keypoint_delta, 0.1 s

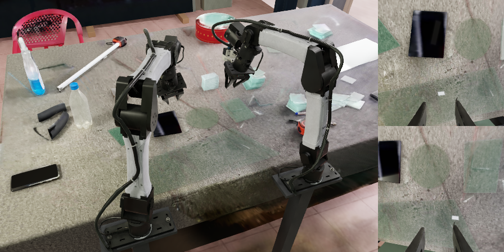R 159 688 1050, -26 95 18, 91 18 38, 31. L -58 688 955, 8 94 33, 93 -19 32, 31. Camera 891, 0 65 76, 100 0 0

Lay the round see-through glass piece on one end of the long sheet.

R501530527492495475481501475 L502530523518495493529502495
